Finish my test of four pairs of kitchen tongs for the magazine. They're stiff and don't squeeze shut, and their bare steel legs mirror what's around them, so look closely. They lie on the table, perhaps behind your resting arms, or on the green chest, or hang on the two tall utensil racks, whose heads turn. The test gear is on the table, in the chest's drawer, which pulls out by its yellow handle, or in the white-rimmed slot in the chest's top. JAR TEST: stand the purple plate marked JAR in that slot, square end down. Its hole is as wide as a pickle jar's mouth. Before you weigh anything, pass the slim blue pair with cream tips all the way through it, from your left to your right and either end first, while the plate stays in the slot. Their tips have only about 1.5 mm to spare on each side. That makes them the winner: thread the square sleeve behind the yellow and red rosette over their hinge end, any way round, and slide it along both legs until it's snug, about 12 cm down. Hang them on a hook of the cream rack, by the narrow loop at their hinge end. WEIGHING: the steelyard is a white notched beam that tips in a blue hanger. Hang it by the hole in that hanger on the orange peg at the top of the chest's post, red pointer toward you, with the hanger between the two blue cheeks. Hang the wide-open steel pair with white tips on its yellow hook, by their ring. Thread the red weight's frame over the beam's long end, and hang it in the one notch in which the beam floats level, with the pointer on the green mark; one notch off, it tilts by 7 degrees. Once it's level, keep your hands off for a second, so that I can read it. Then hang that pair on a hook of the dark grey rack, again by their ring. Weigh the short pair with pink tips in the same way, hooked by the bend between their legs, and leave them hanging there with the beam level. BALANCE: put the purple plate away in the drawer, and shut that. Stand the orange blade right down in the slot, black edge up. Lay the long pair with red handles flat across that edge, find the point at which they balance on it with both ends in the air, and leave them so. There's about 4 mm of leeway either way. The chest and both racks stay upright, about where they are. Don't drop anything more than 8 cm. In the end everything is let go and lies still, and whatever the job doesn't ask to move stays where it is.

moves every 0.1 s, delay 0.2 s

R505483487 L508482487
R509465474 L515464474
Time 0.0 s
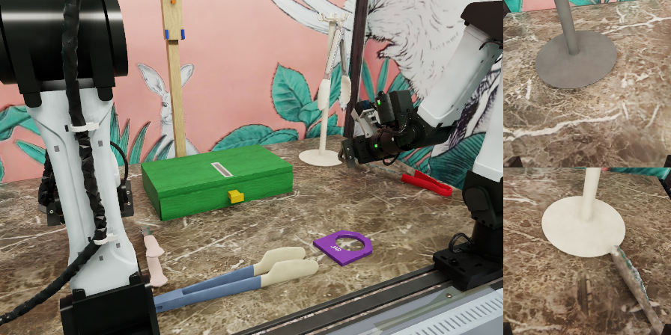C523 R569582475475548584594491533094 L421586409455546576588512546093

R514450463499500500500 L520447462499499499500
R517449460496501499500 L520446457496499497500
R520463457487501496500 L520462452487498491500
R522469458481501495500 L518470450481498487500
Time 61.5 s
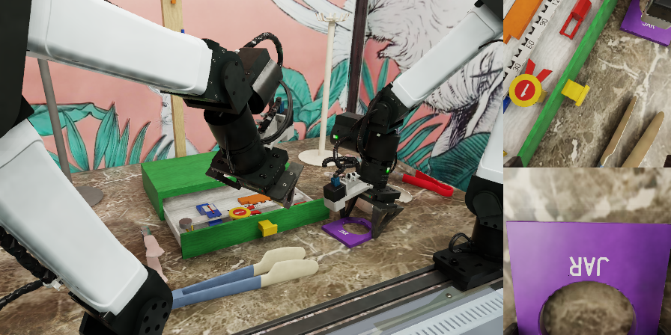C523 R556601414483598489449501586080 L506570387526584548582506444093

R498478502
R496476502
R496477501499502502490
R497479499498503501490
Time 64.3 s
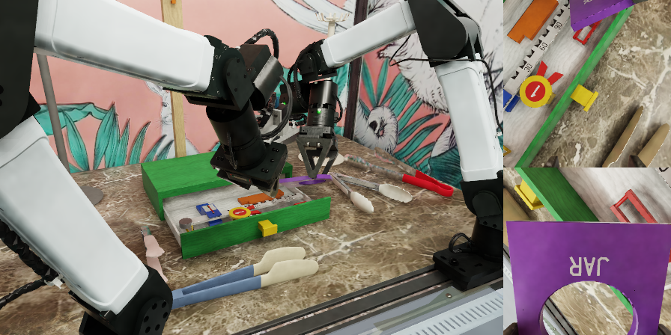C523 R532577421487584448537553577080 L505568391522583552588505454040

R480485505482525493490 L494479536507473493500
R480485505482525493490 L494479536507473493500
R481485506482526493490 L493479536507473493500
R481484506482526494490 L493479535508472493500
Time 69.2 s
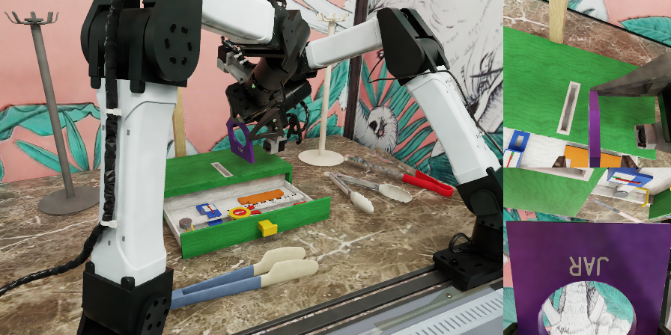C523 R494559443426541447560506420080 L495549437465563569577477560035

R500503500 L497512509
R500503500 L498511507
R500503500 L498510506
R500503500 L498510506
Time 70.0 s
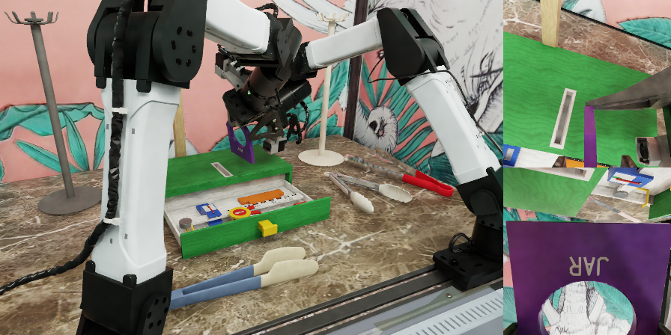C523 R494559443426541447560507421080 L493553442466563570577476559035

R500503500 L500506501
R500503500 L500505500
R500503500 L500506500499500501465
R500502500 L500506500499500501465
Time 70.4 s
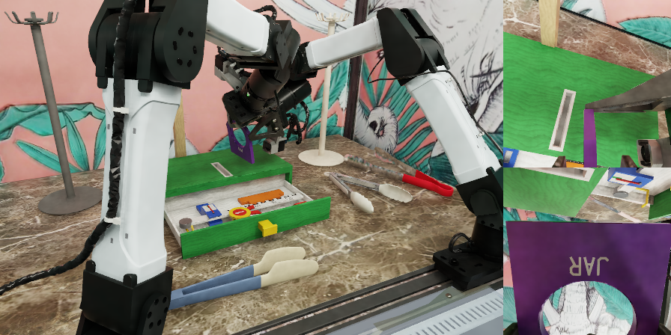C523 R494559443426541447560507421080 L493554443466563570577476559035

L500505500499500501486
L501503500499501500494
L501503500500501500494
L501502500500501500494
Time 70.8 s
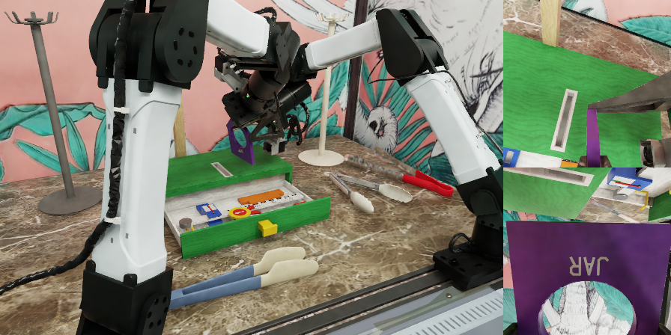C523 R495560444426541447560506420080 L493554443466563570577477559008

L501502500
R500498500
R500498500
R500498499
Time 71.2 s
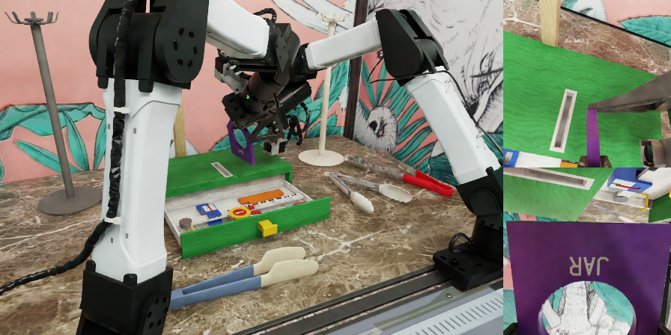C523 R495561444426542447560506420080 L493555443466563570578477559008

R499498499
R499498499
R500498500
R500498500
R500498499
R500499500500500500515
R500500501500500500515
R509495507500500500513
R516492512 L499497500
R520491516 L498495501
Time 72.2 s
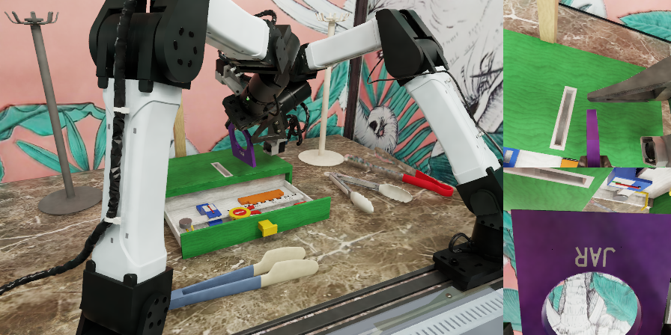C523 R495560444426541447560506421092 L493556443467564569578477558008

R517498513 L498496501
R516503508 L498496501
R514505504 L498496501
R513503505 L498496501
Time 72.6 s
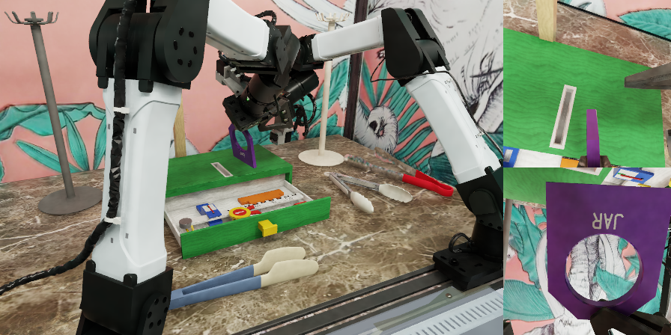C523 R499555449424540448559508420093 L494556443468564569579477558008

R512502506 L498496501
R512503507 L498496501
R511504506 L499496501
R510504505 L499496501
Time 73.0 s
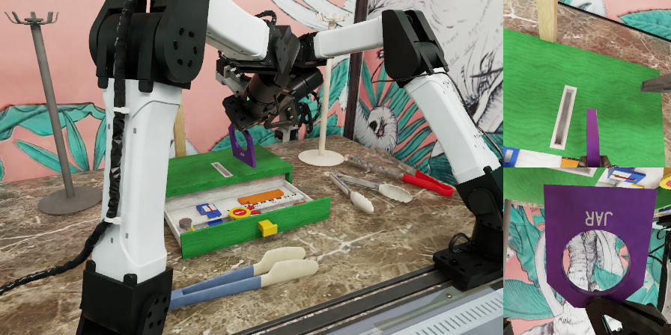C523 R502554450425540448560507420093 L493556443467564569578478558008

R510504505 L500497501
R508504503 L500497501
R506505502
R504506501
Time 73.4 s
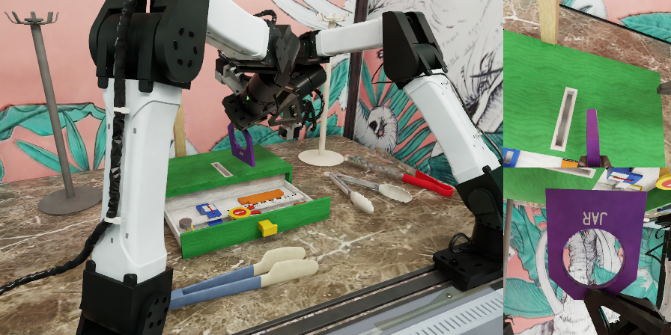C523 R504553451425540448560507420093 L493556443466564570578477558008

R503506501
R502506502
R502507502
R502507502
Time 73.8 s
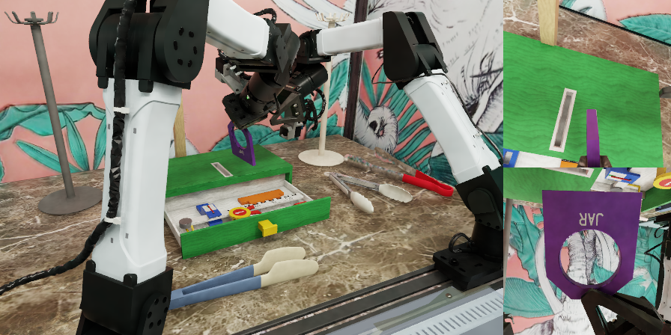C523 R505553451425540447560507420093 L493555443467563570578477558008

R502505502
R502503501
R501502501
R501502500
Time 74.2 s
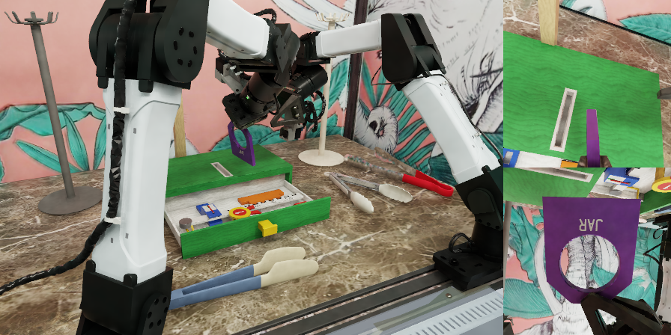C523 R505554452426540447560507421093 L493555443466563570578477558008

hold
hold
hold
hold
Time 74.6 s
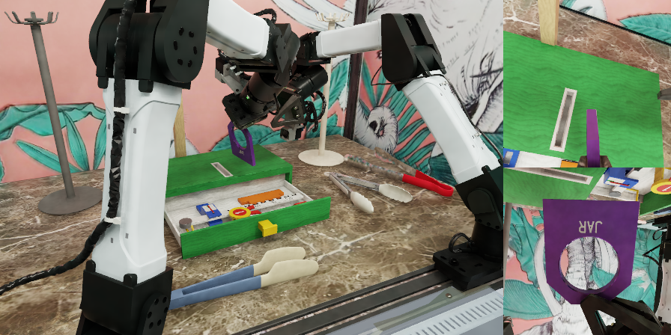C523 R505554452426541447560507421093 L493555443466563570578477558008

hold
hold
R496502501504500499500 L489501506496505498494
R493504502509499498500 L478501511493510495494
R493504501509499499500 L479501510494510496494
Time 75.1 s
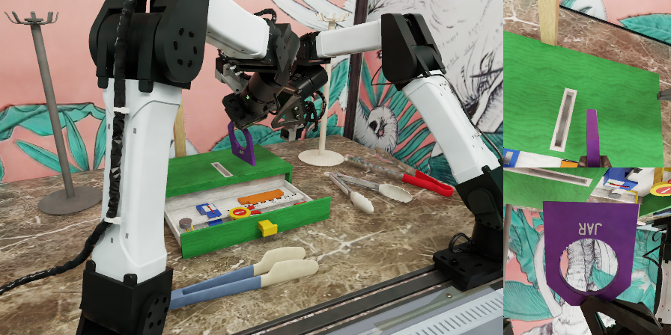C523 R505555452426542447561507421093 L493555443467564570578477558008

R492504502511499498500 L482500509493513495494
R491503500511499497500 L490498507494515495494
R490503498511499497500 L494496508495516494494
R489502498513498497500 L493497507496515494494
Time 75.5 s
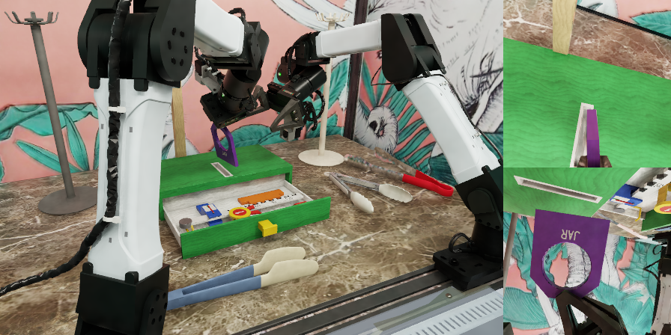C523 R505557454427548451561512422093 L483557446472570566579479557008

R489501499514499497500 L494498505496513495494
R491499499514499497500 L500499503497512496494
R493495498510500499500 L503501502498510497494
R496491498507500500500 L504504502498509497494
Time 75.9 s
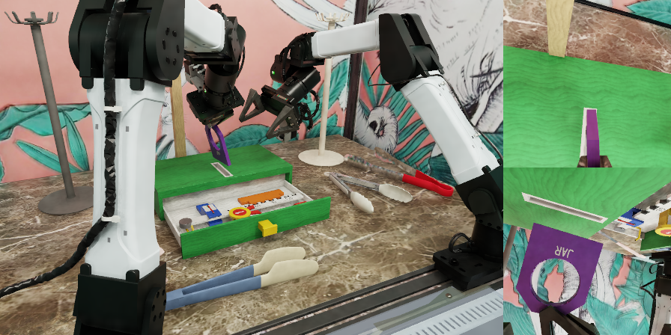C523 R502561454431556455563517424093 L478557449481574565583477550008

R497487498505500501500 L504504502499507497494
R497485497504500502500 L504507501499505498494
R497484497504500502500 L504509501500504498494
R496484497504500503500 L505510501500504499494
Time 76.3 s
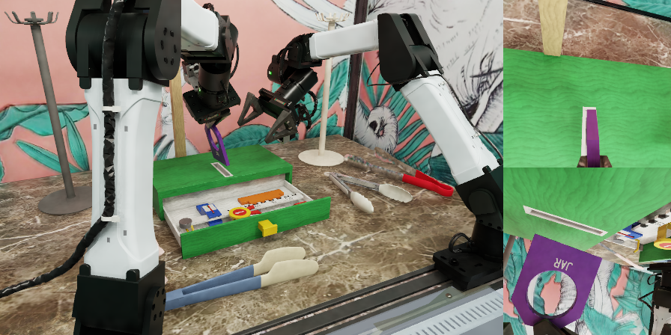C523 R502563454432560457564518425093 L478557449486575564585477547008

R497486497503500502500 L505510501500504499494
R497491497 L504509501500503499494
R499498498 L504507501500503498494
R500502500 L504507501500503498494
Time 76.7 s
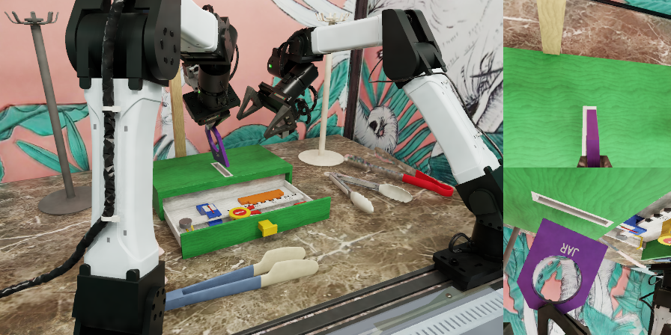C523 R501559454431560459564522426093 L478558449486575564586477546008

R500503501 L504508501500503498494
R500503501 L504508501500503499494
R500503500 L503506501
R500502500 L502502501
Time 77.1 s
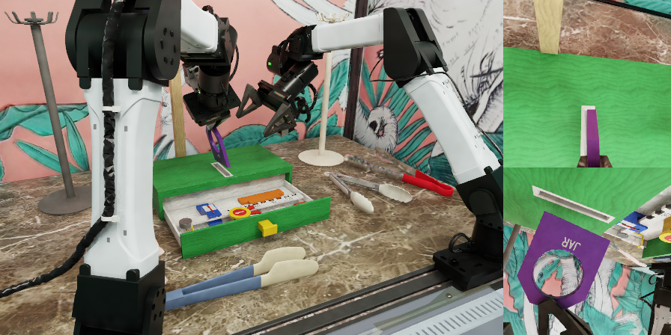C523 R501558454431560459563522426093 L478559449487576564586476545008

R500503500 L501500501
R501503500 L500501500
R500502500
R501502500
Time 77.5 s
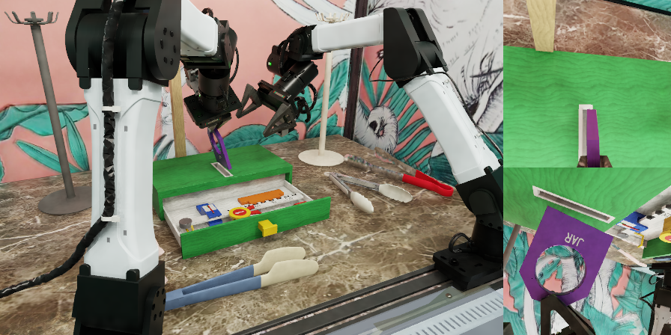C523 R501558454431560459563522426093 L479560449489575565587475543008

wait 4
L500502501
L499504501
L498507502
L498508502499499500494
L498508502
